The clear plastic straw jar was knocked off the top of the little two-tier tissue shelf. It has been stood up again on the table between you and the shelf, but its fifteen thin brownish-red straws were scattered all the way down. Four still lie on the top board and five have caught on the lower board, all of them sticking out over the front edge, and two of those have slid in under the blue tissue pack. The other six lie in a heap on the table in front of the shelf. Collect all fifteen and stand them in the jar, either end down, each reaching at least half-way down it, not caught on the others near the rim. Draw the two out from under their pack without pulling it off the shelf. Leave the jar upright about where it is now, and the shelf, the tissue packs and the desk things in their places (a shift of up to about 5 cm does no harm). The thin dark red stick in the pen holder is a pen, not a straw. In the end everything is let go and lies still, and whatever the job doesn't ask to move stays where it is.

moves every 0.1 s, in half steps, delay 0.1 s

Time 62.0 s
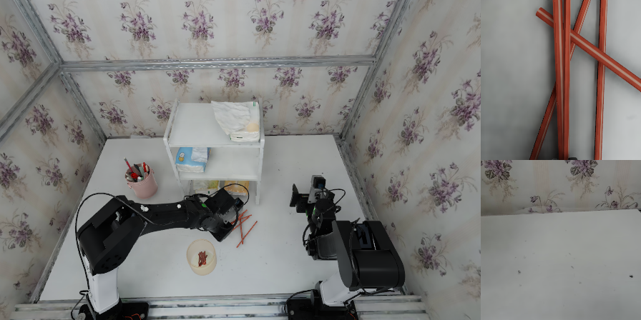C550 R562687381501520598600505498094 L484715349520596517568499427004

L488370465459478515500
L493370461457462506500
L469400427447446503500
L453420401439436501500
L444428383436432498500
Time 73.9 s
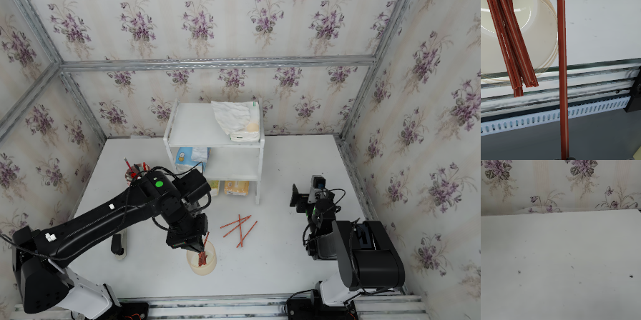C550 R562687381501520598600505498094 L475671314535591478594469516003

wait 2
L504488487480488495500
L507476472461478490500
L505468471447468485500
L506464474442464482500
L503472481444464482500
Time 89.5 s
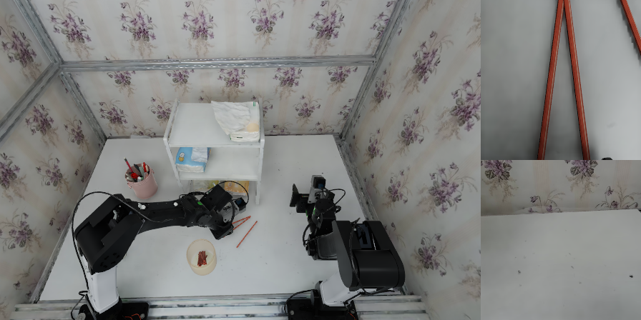C550 R562687381501520598600505498094 L490716353537591518554495416041

L505510512510500498500
L505506512510500498500
L505506509510500498500
L503506508510498498500
L503506508509498500500
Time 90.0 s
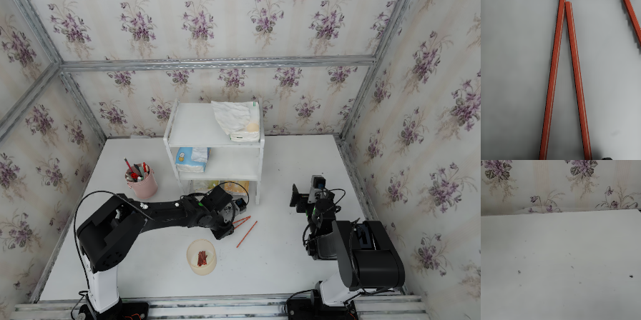C550 R562687381501520598600505498094 L490717353538590520554496416041

L501504507507498499500
L498504504
L497504501
L496504500
L496504498
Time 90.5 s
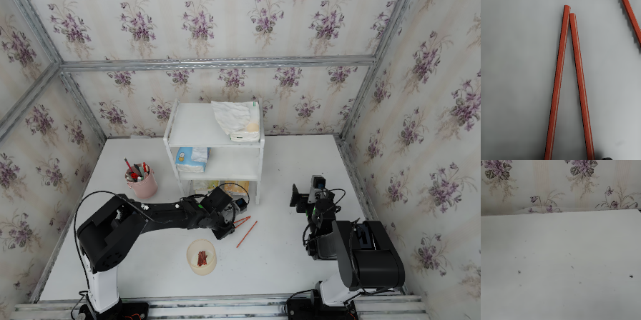C550 R562687381501520598600505498094 L491717354539589523554498416041

L495504496
L495504496
L495504496496500503464
L495504496496500503464
L497504492495500502482
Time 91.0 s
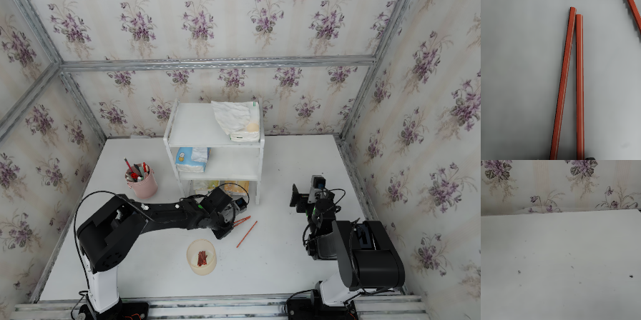C550 R562687381501520598600505498094 L491717355538589524554500416006

L497504492
L497504492
L497504492
L468494466482500518505
L437484442470500534500
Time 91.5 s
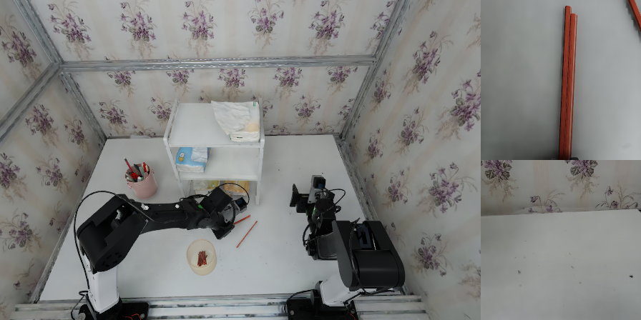C550 R562687381501520598600505498094 L490717354538590523554499416006

L442438447463494540500
L459394460463488540500
L477364466463468526500
L486362464463452517500
L466394432453436515500
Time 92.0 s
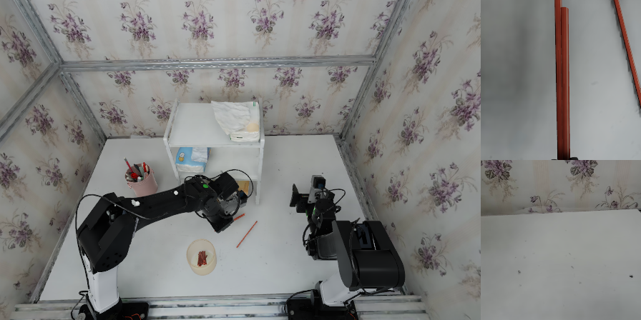C550 R562687381501520598600505498094 L487699349521598506563491423005

L456410409446428514500
L453416397446422511500
L457404397447418507500
L467386404455418500500
L471380410459420498500
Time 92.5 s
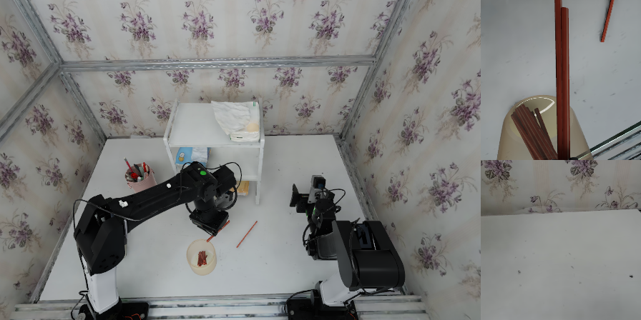C550 R562687381501520598600505498094 L479687332514597478591479464005

L474390421464428496500
L475402430468436498500
L480424446477450497500
L482438460484462497500
L486458478493474496500
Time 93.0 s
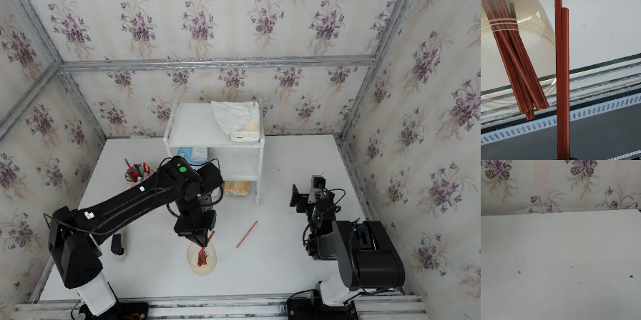C550 R562687381501520598600505498094 L476673318523591466597475501005

L489472490497484496500
L492480498500490496500
L495482502503494495500
L495482502504494495500
L495482502504496495500
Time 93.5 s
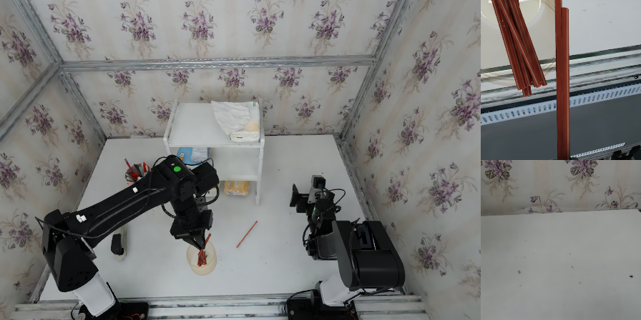C550 R562687381501520598600505498094 L475671317525590465597476507005

L495484502504496495500
L495488502
L497494501
hold
hold
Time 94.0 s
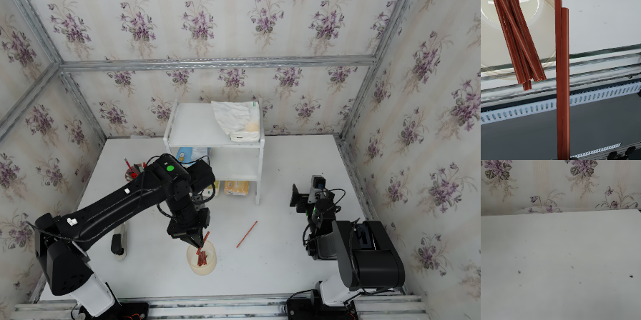C550 R562687381501520598600505498094 L474669317528590467596474508005

hold
L505494485485484504500
L510488467469468505500
L510488461461462503500
L510492461458462499500
L501518476461468498500
